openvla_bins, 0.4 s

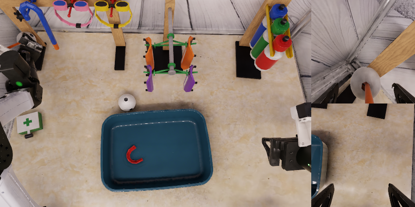R 327 96 535, -5 -20 98, 100 -7 3, 87. L -485 -210 743, -45 -77 45, 71 -62 -35, 86. Camera 754, 0 -34 -94

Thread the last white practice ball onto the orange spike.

128 128 128 128 128 128 240 141 143 94 128 128 128 238
